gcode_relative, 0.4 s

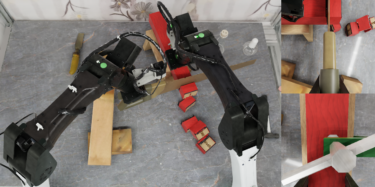R 486 -118 130, 33 11 -94, 33 -94 0, 50. L 341 3 187, 13 -46 -88, -95 -32 3, 24. Camera -1 -1 958, 40 1 -92, 1 -100 -1

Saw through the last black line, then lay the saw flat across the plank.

T1 G91 G1 X-0.4 Y0.0 Z0.0 A0.0 B0.0 C0.0 S7.8
T2 G91 G1 X-41.3 Y75.9 Z0.3 A5.2 B4.5 C-3.9 S0.0
